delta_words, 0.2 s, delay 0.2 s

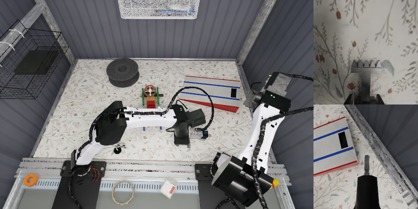R 412 592 409, 35 77 54, 83 1 -55, 12. L 117 785 321, 18 98 -1, -8 0 -100, 28. Camera 818, -1 83 56, 100 1 0

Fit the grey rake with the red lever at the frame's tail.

R right 0 close 12 L right 2 down 17 near 4 tipnear 1 cw 1 open 1
